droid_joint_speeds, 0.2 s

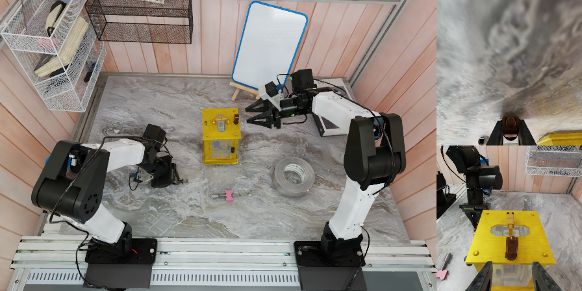R joints 11 109 80 -32 -73 -63, 373 -68 203, -5 97 -25, 100 6 3, 37. L joints -15 90 39 -30 24 -108, 230 171 14, 3 -42 -91, 100 2 2, 14. Camera -151 41 839, 54 -2 -84, 1 -100 2

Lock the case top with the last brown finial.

[0.00, 0.00, 0.00, 0.00, 0.00, 0.00, 0.60, 0.00, -0.19, 0.16, -0.36, 0.00, 0.01, 1.00]
